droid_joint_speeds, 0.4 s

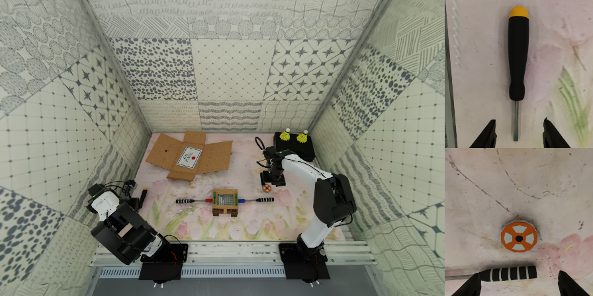R joints 19 100 73 -62 -1 20, 299 -204 70, -1 0 -100, -2 -100 0, 72. L joints 54 78 48 -50 17 52, 186 480 67, 31 -4 -95, 0 -100 4, 43. Camera -94 53 859, 63 0 -77, 0 -100 0

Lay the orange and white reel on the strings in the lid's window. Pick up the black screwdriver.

[-0.01, 0.15, -0.20, 0.35, 0.00, -0.01, 0.21, -0.07, 0.20, -0.21, 0.43, -0.01, -0.08, 0.54]
